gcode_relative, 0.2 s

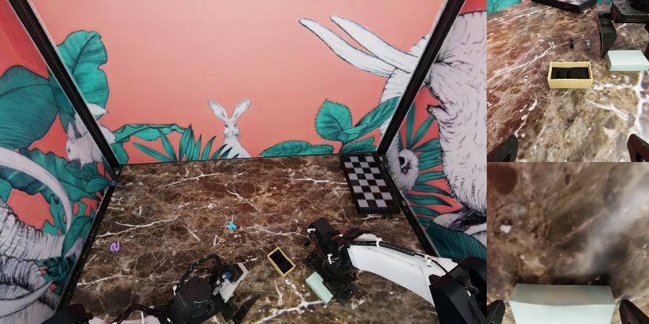R 214 -196 21, 1 1 -100, -82 -57 -2, 96. L 205 35 74, 52 -75 -41, -82 -57 0, 94. Camera -43 24 804, 70 0 -72, -4 -100 -3

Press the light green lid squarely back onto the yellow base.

T1 G91 G1 X-0.3 Y-0.3 Z-0.3 A0.0 B0.0 C0.0 S96.1
T2 G91 G1 X0.0 Y0.0 Z0.0 A0.0 B0.0 C0.0 S94.2
